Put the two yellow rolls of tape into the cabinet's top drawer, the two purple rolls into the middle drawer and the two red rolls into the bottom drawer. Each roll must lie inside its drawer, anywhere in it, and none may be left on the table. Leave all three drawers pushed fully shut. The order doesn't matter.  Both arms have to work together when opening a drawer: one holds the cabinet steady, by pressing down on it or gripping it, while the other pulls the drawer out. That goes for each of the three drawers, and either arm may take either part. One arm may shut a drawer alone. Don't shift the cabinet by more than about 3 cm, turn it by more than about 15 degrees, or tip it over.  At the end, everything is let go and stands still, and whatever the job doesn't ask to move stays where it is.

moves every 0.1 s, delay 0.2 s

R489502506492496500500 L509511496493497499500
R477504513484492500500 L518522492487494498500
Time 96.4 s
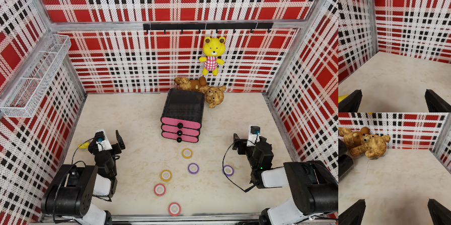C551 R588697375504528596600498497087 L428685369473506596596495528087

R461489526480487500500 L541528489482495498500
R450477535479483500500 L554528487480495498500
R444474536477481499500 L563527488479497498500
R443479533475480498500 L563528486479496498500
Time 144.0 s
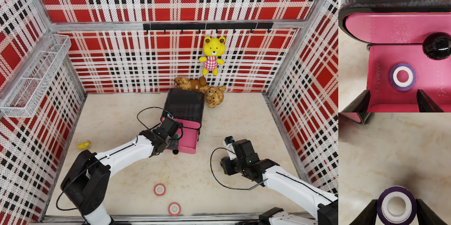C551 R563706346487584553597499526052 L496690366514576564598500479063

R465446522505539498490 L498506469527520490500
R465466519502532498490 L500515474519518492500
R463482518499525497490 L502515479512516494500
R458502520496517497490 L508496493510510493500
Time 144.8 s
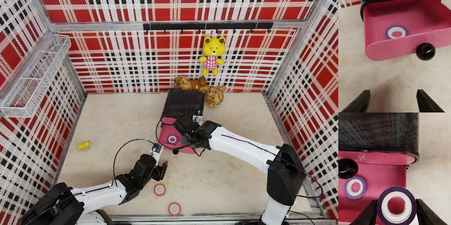C551 R527686364508582557599501484052 L488703347535556575590502456063

R497518509500503498490 L504486502504501496500
R502513507501503499490 L503489502503501497500
R505513507501503499490 L502492501502501498500
R505512504500502498490 L501497501
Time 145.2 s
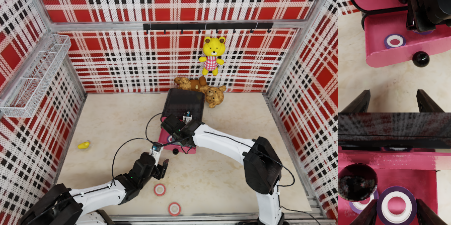C551 R518695369511583554598499481052 L489699348538552576589501455063

R507512501499502497490
R507510500499502496514
R507508499499502496512
R507508499499502496509
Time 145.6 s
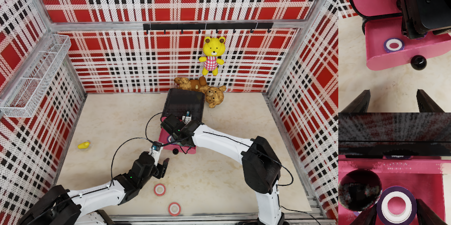C551 R516696371509583556598502481053 L490698348540550577589500454063

R507508499499502496500
R507507499499502497500
R507505499499501497500
R506488492499498497500
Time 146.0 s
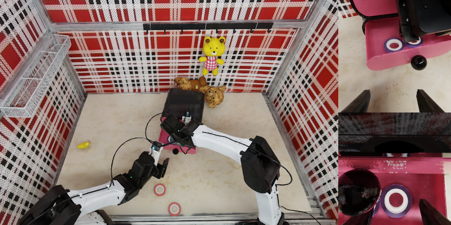C551 R517698371510583555598501481063 L490698348539550577589500454063

R505471486498495496500
R500446482501482497500
R496419482504470500500
R490409491509462505500
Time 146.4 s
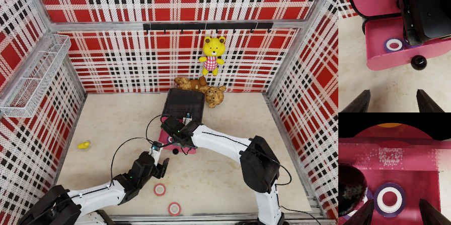C551 R520698369514584553598495482063 L490698348539550577589500454063

R489416499510459507500
R492441522511460505500
R497461542512461504500
R500475560512464504460
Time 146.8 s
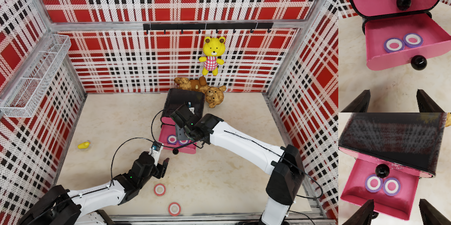C551 R520674368494579560599498512063 L490698348539550577589500454063

R498476567514466507460
R493477572515466509460
R491474574516466510476
R492472573517469511489 L506495495498491501500
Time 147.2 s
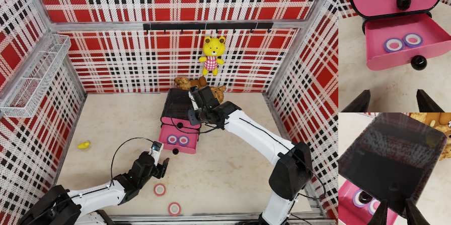C551 R528671387478576562594498535017 L490698348540550577589500454063

R495470569518472512500 L512490490497483502500
R493480550515478510500 L527489495502480498500
R491489532513484508500 L531496505507477495500
R487495513510488506500 L526516525508478497500
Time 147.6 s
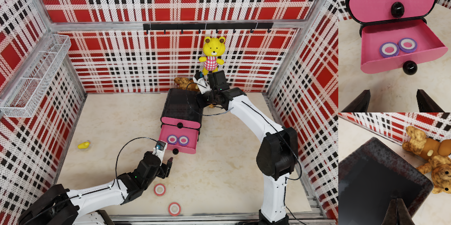C551 R533671412462568562586500552000 L496693346537549579591499458063

R482497505509490505500 L525520541510481496500
R484500501507492505500 L520510553508488496495
R486500501506493504500 L515501557506493496495
R487500500505494504500 L511492559504496496500
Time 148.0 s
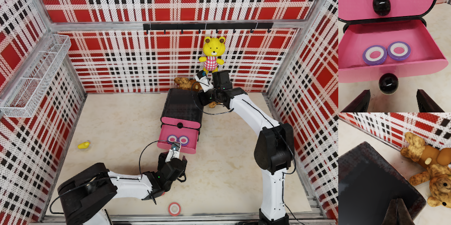C551 R535674418457565563583500556000 L507700351525548584595503470063

R488504497503494503500 L512495558503499498500
R489509495501494502500 L512501549
R491514492499495501500 L510505541500501501500
R492514490497495500500 L507506530
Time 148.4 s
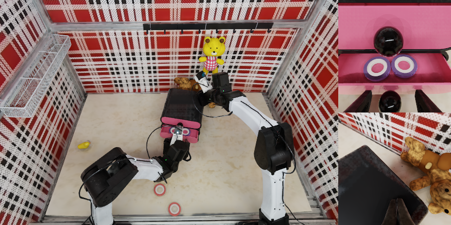C551 R534675420455560566582499557000 L511699373519542589598500479059

R493514489496495500500 L504506522499500501500
R493514488495495500500 L501509511
R493514488495495499500 L501508506
R493514487494495499500 L496504491501499499500
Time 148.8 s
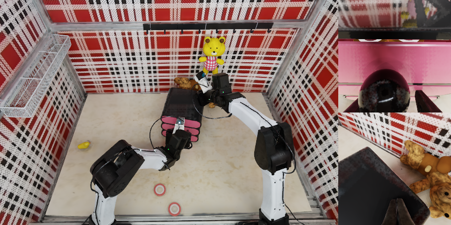C551 R533675421454557568582498557000 L513698383519541589598500479059

R493514487494495499500 L491502478504498498500
R493514488494495500500 L490510467508498496494
R493513488494495500500 L491513461512498494494
R494512489494496500500 L497520469512500495500
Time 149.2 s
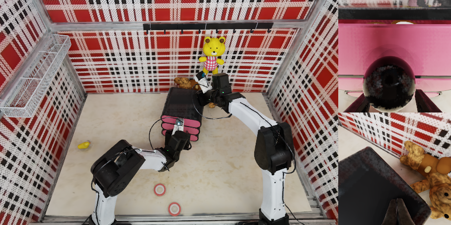C551 R533675421453557568582498558000 L511701381518541589598500480058

R495512491495497499500 L497530479510500497500
R496512491495498499500 L496526490506499499500
R497512492495499499500 L495515493504498500500
R498512493495499499500 L499499496504499499500
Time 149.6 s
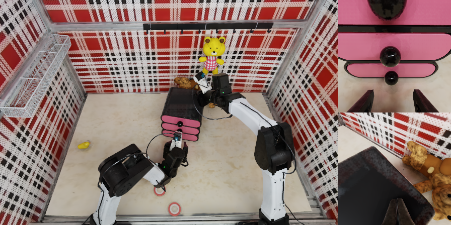C551 R532675420451557567580498560000 L510708372521534592598499478053

R499512495495500499500 L499497496503499499500
R499512495496500499500 L498502495
R499511495496500499500 L498504494
R499512495496500499500 L497505494
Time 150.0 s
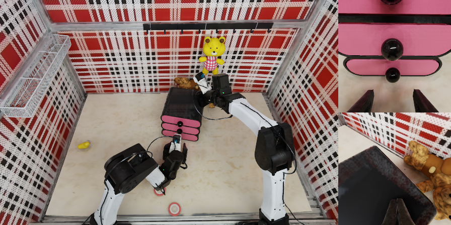C551 R532675419451557566580499561000 L510710372520531593598499479053

R499511496496500499500 L497506495
R499511497496500499500 L497505498
R500511497496500499500 L499503499
R500511497496500499500 L500503500
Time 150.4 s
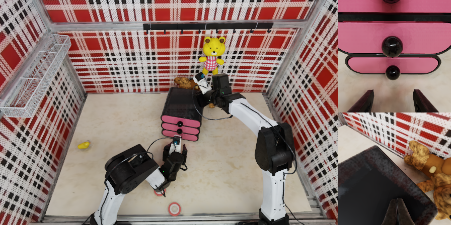C551 R532675419450557566579499561000 L509711371520530593598500479053

R500512497496500499500 L500503500
R500512497496500499500 L500503500
R500511497496500499500
R499511497496500499500
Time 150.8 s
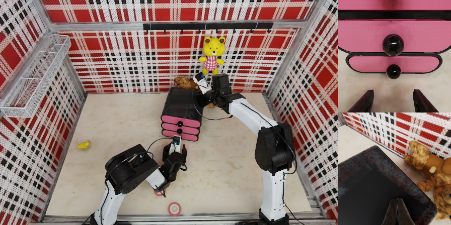C551 R532675419450557566579499561000 L509711371519531593598500479053

R499511497496500499500
R500511497496500499500 L505503515503501499500
R500511497496500499500 L510507530506503499500
R500511497496500499500 L511507535506502498500
R499512497496500499500 L507501533505501497500
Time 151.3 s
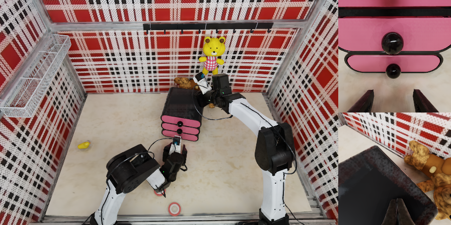C551 R532675419450557566579499561000 L510713372520530593598501479053

R500512497496500499500 L506493524504501497500
R500512497496500499500 L507491519503501497500
R500511497496500499500 L505494513502501498500
R500511497496500499500 L502496509
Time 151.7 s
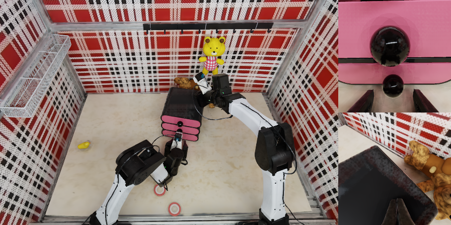C551 R532675419450557566579499561000 L511717380519528594598502479053

R500512497496500499500 L501498506
R500511497496500499500 L501497506
R500511497496500499500 L501497506
R500511497496500499500 L501497506
R500511497496500499500 L501497505501500498462
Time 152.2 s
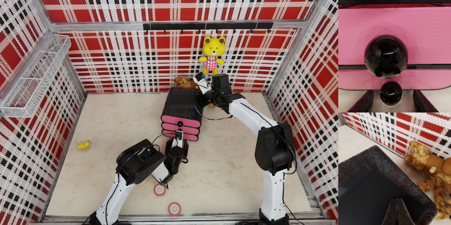C551 R532675419450557566579499561000 L512716382520527594598502479053

R500511497496500499500 L501498502501500499462
R500512497496500499500 L501499501500501499480
R500512497496500498500 L501499500500501499488
R500511497496500498500 L501499500500501499488
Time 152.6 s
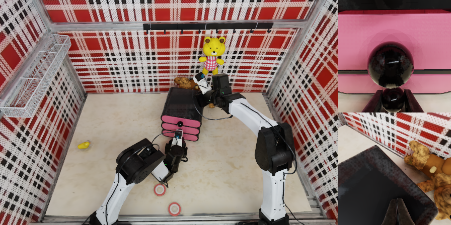C551 R532675419450557565579499561000 L512715383520526594598501479028

R500511497496500499500 L501499500500501499488
R500511497496500499500 L495499485498499500490
R500511497496500499500 L489498471496498500490
R500511497496500499500 L483500453492498501490
R501511498496501498500 L480502442488497503490
R501511498496501498500 L480503438486496504490
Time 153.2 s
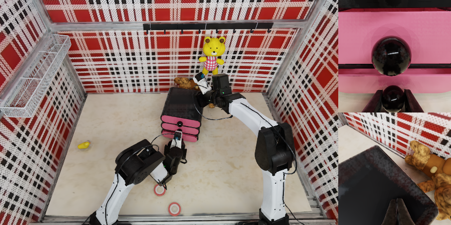C551 R531675419450557565579500562000 L510715379521527594598501478028

R501512499496501498500 L479503438485495504490
R501511499496501498500 L481502439486496504490
R501511499496501498500 L482501441487497504490
R502511499497501498500 L488498454491499503490
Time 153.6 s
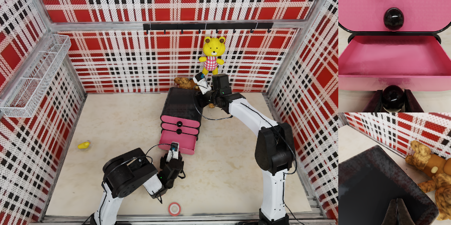C551 R531675419449557565579500562000 L506716361519539590598500479028

R501511499497501498500 L494495466494500502490
R502511499497501498500 L497495480497500501525
R502511499497501498500 L498494487499500501525
R502511499497501498500 L497495492500500500518
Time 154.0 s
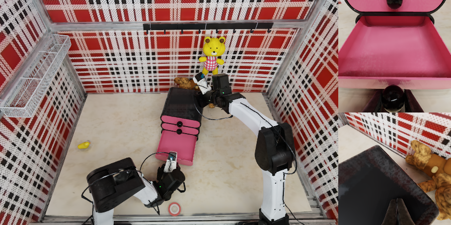C551 R531675418449557564579500562000 L504716348518548586598500479032

R502511499497502498500 L494497494
R502511499497502498500 L494498495
R502511499497501498500 L493498495
R502511499497501498500 L486499479492505506500
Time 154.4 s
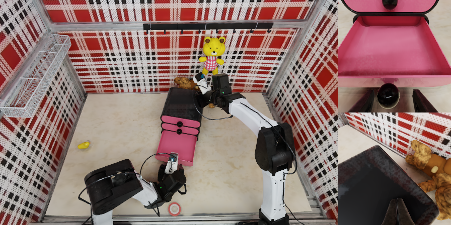C551 R531676418449557564579500562000 L505715346520548586597499478052

R501511499497501498500 L479501463485512511500
R502511499497502498500 L469502445476522514500
R502511499497502498500 L463508434469529517500
R502511499497501498500 L459512432468532520524
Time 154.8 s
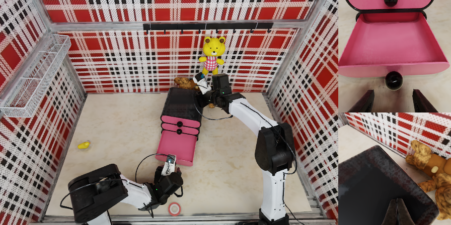C551 R531676418449557564579500562000 L501711340524554581596500472052

R502511499497501498500 L457515434469532523524
R502511499497502498500 L464514450476526520513
R501511499497501498500 L473509463483520516500
R502511499497501498500 L485506478489513511500
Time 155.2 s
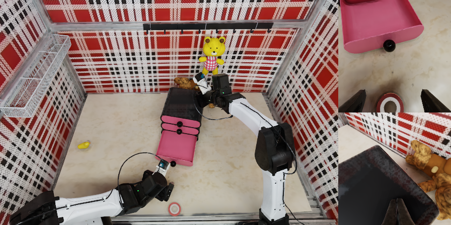C551 R531676418449557564579500562000 L492706324538572558585498447076

R502511499497501498500 L494501488494508507500
R502511499497502498500 L499499495497505504500
R501511499497501498500 L500498499498503502500
R502511499497501498500 L502496501
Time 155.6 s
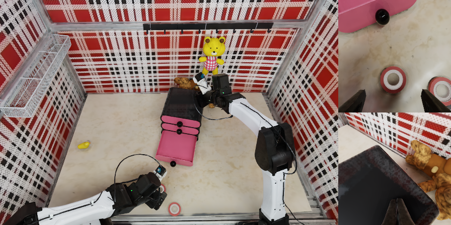C551 R531676418449557564579500562000 L486709316536582545578499437076

R502511499497501498500 L503495503
R502511499497501498500 L503495503
R501511499497501498500 L502498501
R502511499497502498500
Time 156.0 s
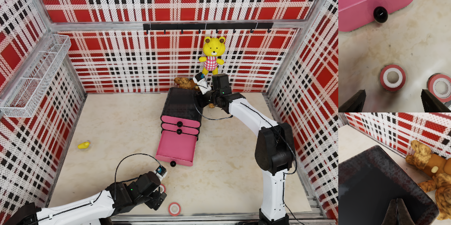C551 R531676418449557564579500562000 L486709316536583543577499436076

R502511499497502498500
R501511499497501498500
R502511499497501498500
R502511499497501498500
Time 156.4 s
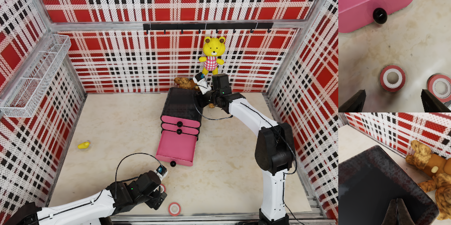C551 R531676418449557564579500562000 L487708316536583543576500436076

R502511499497502498500 L507510506502500498500
R501511499497501498500 L513521512503501496500
R502500497495501498500 L512528513503500496500
R503489495494501497500 L507531510502500497500
R503476496495502497500 L505521507502500497500
R504464502 L505514507503500496500
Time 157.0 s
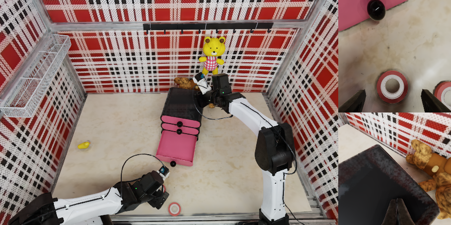C551 R531676418449558564579500562000 L488714318535584542576500435076

R506453509505504501500 L500512502501500498500
R507441515511506503500 L495513498499500500500
R511438504516510504500 L493512495499500502500
R514435495521514505500 L492513494498500502500
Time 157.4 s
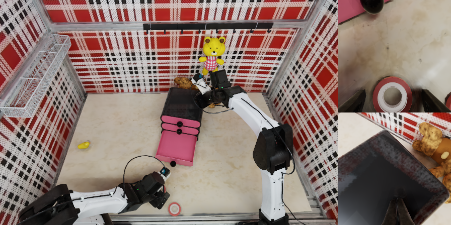C551 R531676411452570553578506562000 L489720319536583542576500435076

R518442474522518505500 L492512494
R521448462522521505500 L491512494498500503500
R522456459522523505500 L493508495499500502461
R522460461522525505500 L495504497500500501461
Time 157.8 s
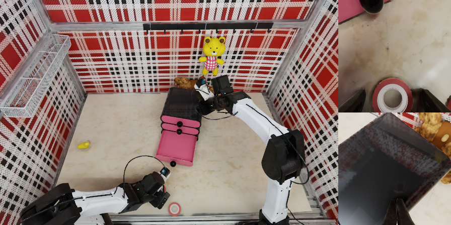C551 R535676397460575552583505556000 L489721320536583542576500435076

R522459464524526506500 L495504497499500501479
R521455466525527508500 L495505496499500501486
R522454467526528509540 L495505496499500501486
R522457466525529510540 L495505496499500501486
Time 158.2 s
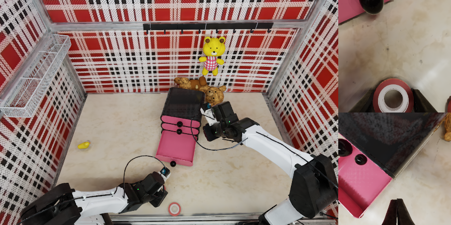C551 R542684369474581554590500544000 L490721320536583543576500435051

R522463464524530510540 L495494499498499502490
R523469461521531510537 L496483502497498504490
R514474460518530511529 L502464519499492502490
R506479460516529513511 L509449536502486499490
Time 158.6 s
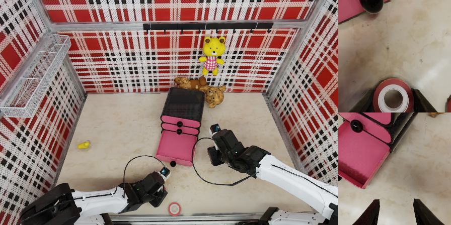C551 R548687346488578561595492529056 L489720320535584542576500435051

R482488463509524514500 L508449551503478498490
R464496466503520516500 L504457558503471499490
R444502472497517517500 L501473562501467501490
R426501477494514520500 L500481564501465501490
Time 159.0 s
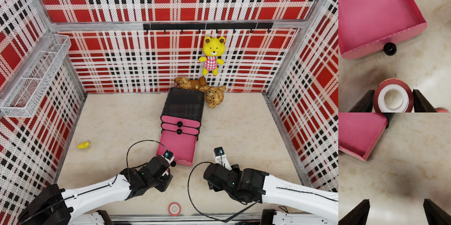C551 R550691326499578562597487519075 L494705330534581548582499443051

R415501478492512522500 L502497562499465501490
R410505475489510522500 L503509559498466501490
R409509472487508521500 L502519545497473501490
R409511471486507520500 L499523532497479502490
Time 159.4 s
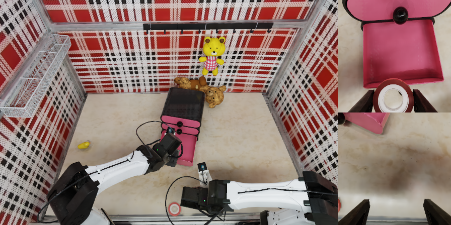C551 R535702310510587549597481515075 L499697354516581556597499474051

R418506479490506520500 L495514517499486502490
R427500487494505520500 L495506509500491501490
R444490498498505520500 L494500505501494501490
R453484505501505520500 L495499504502495501490
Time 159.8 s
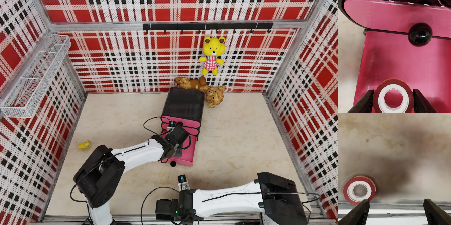C551 R519711300512593535597482515075 L501703363506583555600500490051

R459481510503504520500 L495499504502495501490
R460480512504504519500 L495500504502496501490
R460480512505503519500 L496500503501497501490
R460480513505503519500 L497501502
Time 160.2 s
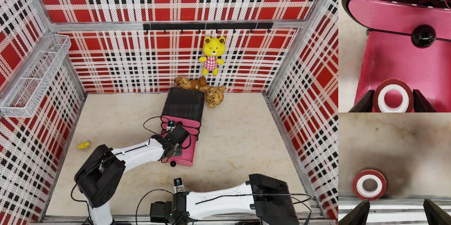C551 R515713296512595530598483514075 L501703364504583555600500493051

R464483513505503517500 L498501501
R472487511505503515500 L499502500
R479490509504502511500
R485493506503501509500
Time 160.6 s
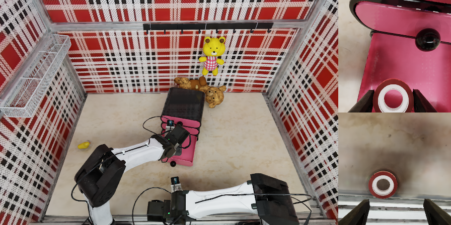C551 R510710297505595530599491513075 L500703364502583556600500496051

R490494504502500506500
R494495502501500504500
R498498500
hold
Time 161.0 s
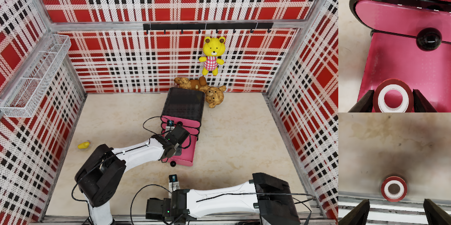C551 R505709299498594533599498511075 L500703364502583556600500496051

hold
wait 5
R498514500500500501500 L502510507501501499490
R495526502 L504521515
R497534502 L504527517
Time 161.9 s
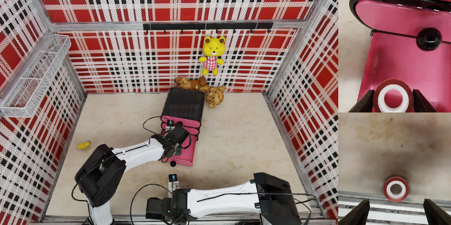C551 R505708299497594534599499511075 L500703364502583556600501496051

R501538502 L503527516
R504535501499499497500 L504517511
R505529501499499497500 L504512508501502498490
R508528498498499495500 L503508503
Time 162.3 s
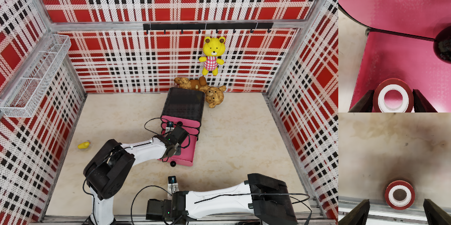C551 R504715299495594534599502511075 L499712369500583555600502497051

R513530495496499493500 L502507500
R513527495496499492500 L502504499500502499514
R512522495496499494500 L502503500500502499513
R509516496497499495500 L502503499500502499510
